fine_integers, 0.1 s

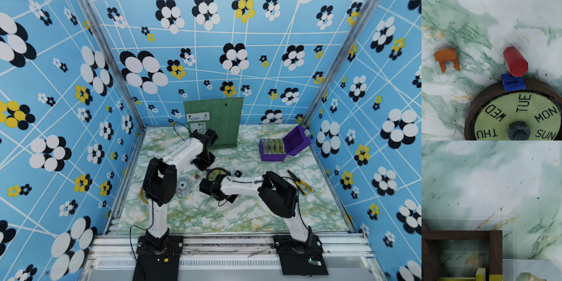R 248 -34 24, 45 -38 -81, -65 -76 0, 15. L 341 108 102, 5 -3 -100, 67 -74 6, 36. Camera -129 66 893, 64 1 -77, 0 -100 -2
24818,-3383,2446,26231,-9690,8594,1541,34067,10785,10185,28850,11095,590,3618

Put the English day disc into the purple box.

24819,-3384,2446,26236,-9662,8604,0,33190,8167,8988,29644,10024,69,4095
